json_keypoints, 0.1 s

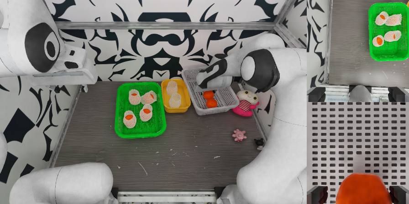R 608 -295 49, -1 0 -100, 17 -99 0, 78. L 278 337 445, 0 0 -100, 4 -100 0, 78. Camera -103 67 858, 62 -1 -79, -1 -100 1
{"right": {"points": [609.1, -294.6, 168.9, 600.3, -246.7, 48.8, 616.6, -343.3, 49.0]}, "left": {"points": [278.1, 337.0, 564.6, 280.0, 287.9, 444.7, 276.2, 385.7, 444.5]}}

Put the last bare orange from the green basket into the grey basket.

{"right": {"points": [607.9, -294.7, 171.8, 599.3, -246.9, 51.6, 614.9, -343.4, 51.9]}, "left": {"points": [278.1, 336.9, 564.6, 280.0, 287.7, 444.7, 276.2, 385.7, 444.5]}}
